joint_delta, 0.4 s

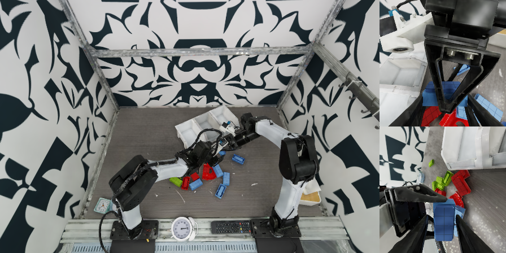R joints 11 114 84 -62 -57 -19, 330 -96 137, -18 82 -55, 40 -45 -80, 48. L joints -50 103 57 16 2 11, 324 -83 131, 54 -67 -51, -82 -55 -15, 63. Camera -97 63 884, 61 0 -79, -1 -100 -1

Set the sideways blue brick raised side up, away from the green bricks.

R500498496508504501474 L500501500501499500489
